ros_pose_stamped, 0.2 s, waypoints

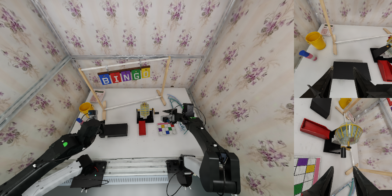R 308 -200 165, 49 72 -50, 69 3 72, 45. L 228 238 214, 81 10 -57, 11 -99 -1, 48. Camera -56 -60 791, 64 -2 -77, -2 -100 1
right_pose: {position: {x: 0.3077, y: -0.1996, z: 0.1652}, orientation: {x: 0.481, y: 0.719, z: 0.501, w: 0.004}}
right_gripper: {position: 0.0455}
left_pose: {position: {x: 0.2279, y: 0.2378, z: 0.2143}, orientation: {x: -0.886, y: -0.045, z: -0.460, w: 0.030}}
left_gripper: {position: 0.0478}

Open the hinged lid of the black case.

right_pose: {position: {x: 0.3079, y: -0.1996, z: 0.1654}, orientation: {x: 0.481, y: 0.719, z: 0.502, w: 0.004}}
right_gripper: {position: 0.0451}
left_pose: {position: {x: 0.1956, y: 0.2436, z: 0.1752}, orientation: {x: -0.919, y: -0.035, z: -0.392, w: 0.029}}
left_gripper: {position: 0.0403}
